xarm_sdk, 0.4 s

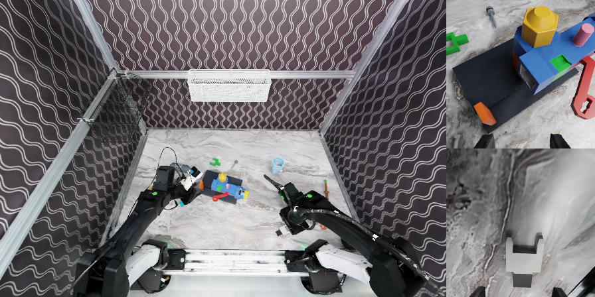R 129 -227 62, -2 2 -100, -91 -42 1, 47. L 257 164 144, 45 -61 -65, -77 -64 8, 42. Camera -104 45 890, 62 1 -79, 1 -100 0
right.set_servo_cartesian([128.9, -226.9, 62.2, 179.3, 1.4, -65.1])
right.set_gripper_position(427)
left.set_servo_cartesian([257.3, 163.6, 144.3, 173.3, -49.1, -45.1])
left.set_gripper_position(381)

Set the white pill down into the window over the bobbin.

right.set_servo_cartesian([125.0, -231.9, 64.8, 179.7, -0.1, -66.1])
right.set_gripper_position(448)
left.set_servo_cartesian([257.3, 163.9, 144.3, 173.4, -49.1, -45.2])
left.set_gripper_position(387)
